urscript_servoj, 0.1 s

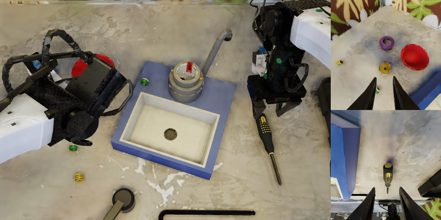R joints 11 119 97 -80 -1 5, 338 -228 70, -23 -4 -97, 11 -99 1, 48. L joints -36 91 61 -43 -44 -68, 332 214 118, 56 44 -70, 62 -78 0, 33. Camera 4 0 696, 48 0 -88, 0 -100 0
servoj([0.1958, 2.0793, 1.6940, -1.4049, -0.0134, 0.0958]) # right
rq_move(125) # right
servoj([-0.6200, 1.5880, 1.0609, -0.7542, -0.7634, -1.1860]) # left
rq_move(165) # left

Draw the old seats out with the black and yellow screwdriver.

servoj([0.1846, 2.1131, 1.7156, -1.4444, -0.0234, 0.0715]) # right
rq_move(126) # right
rq_move(163) # left
